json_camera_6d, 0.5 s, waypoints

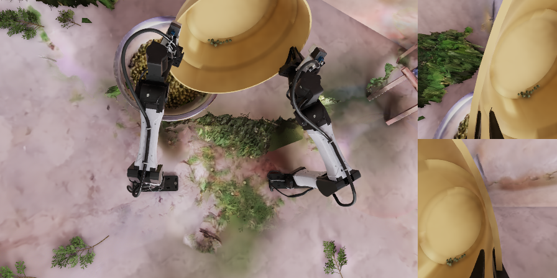R 286 -298 938, 0 -95 30, 91 12 40, 7. L -116 -335 902, 22 -86 46, 92 34 21, 7. Camera 1283, 10 -15 -98
{"right": {"position": [0.286, -0.298, 0.938], "rotation": [0.422, -0.275, -0.864, 0.907, 0.124, 0.404], "gripper": 0.007}, "left": {"position": [-0.116, -0.335, 0.902], "rotation": [0.334, -0.379, -0.863, 0.917, 0.341, 0.206], "gripper": 0.007}}

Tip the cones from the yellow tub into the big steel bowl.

{"right": {"position": [0.251, -0.326, 0.928], "rotation": [0.416, -0.210, -0.885, 0.909, 0.074, 0.409], "gripper": 0.000}, "left": {"position": [-0.150, -0.347, 0.881], "rotation": [0.340, -0.274, -0.900, 0.916, 0.314, 0.251], "gripper": 0.000}}
